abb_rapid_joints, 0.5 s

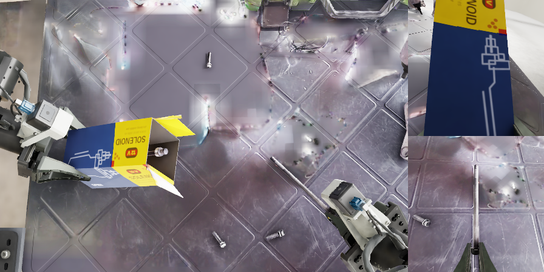R joints 105 56 14 -25 38 52, 54 -193 37, 51 46 -73, 70 -71 4, 10. L joints -18 97 28 -20 73 76, 138 175 56, -30 -91 -30, -95 23 23, 56. Camera 1 -3 710, 25 1 -97, -1 -100 -1
T_ROB_R: MoveAbsJ [105.1,55.9,14.2,-25.2,38.0,51.6], vmax, fine, tool0;
T_ROB_R: g_MoveTo 10.2;
T_ROB_L: MoveAbsJ [-18.1,97.4,28.2,-20.0,72.9,75.5], vmax, fine, tool0;
T_ROB_L: g_MoveTo 56.3;

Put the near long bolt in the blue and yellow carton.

T_ROB_R: MoveAbsJ [105.2,55.0,15.8,-25.4,38.1,51.5], vmax, fine, tool0;
T_ROB_R: g_MoveTo 0.0;
T_ROB_L: g_MoveTo 52.2;
